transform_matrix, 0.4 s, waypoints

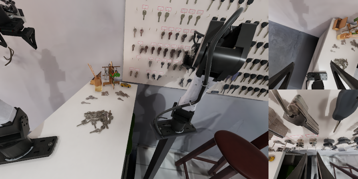R 311 -506 233, 81 -22 -55, -35 -93 -13, 22. L 267 351 307, 45 0 -89, -1 -100 0, 92. Camera -261 11 415, 81 -25 -52, -23 -97 11
right matrix: 0.477 -0.345 0.808 0.311 -0.296 -0.929 -0.222 -0.506 0.828 -0.134 -0.545 0.233; gripper: 0.022
left matrix: 0.894 -0.009 0.449 0.267 -0.008 -1.000 -0.003 0.351 0.449 -0.001 -0.894 0.307; gripper: 0.092

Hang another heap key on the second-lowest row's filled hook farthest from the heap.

right matrix: 0.482 -0.344 0.806 0.283 -0.241 -0.936 -0.256 -0.496 0.842 -0.071 -0.534 0.240; gripper: 0.023
left matrix: 0.893 -0.009 0.450 0.267 -0.008 -1.000 -0.003 0.351 0.450 -0.001 -0.893 0.307
